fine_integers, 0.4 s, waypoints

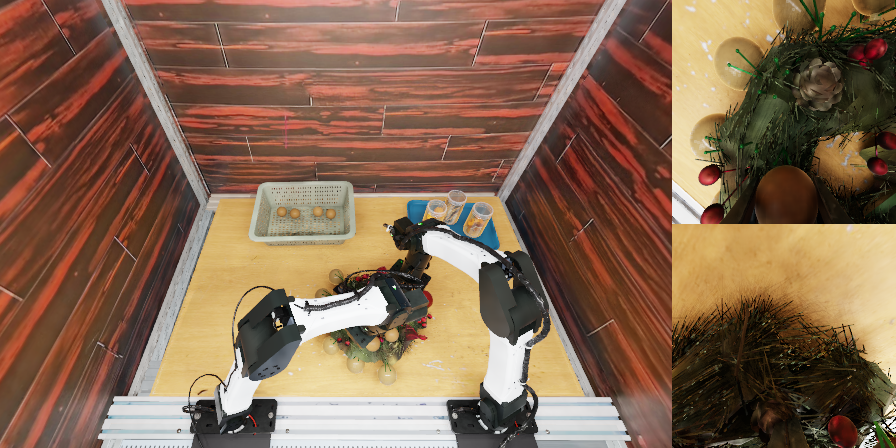R 296 -125 67, -18 16 -97, -61 -79 -2, 0. L 186 8 95, 24 26 -94, 69 -72 -2, 38. Camera -126 55 892, 64 1 -77, 0 -100 -1
29596,-12480,6729,-28705,9733,3351,0,18557,774,9500,-27371,-10997,-4818,3758

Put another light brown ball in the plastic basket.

29693,-12930,3761,-29055,9776,3349,58,22820,2098,16767,-27909,-10398,-5694,3191
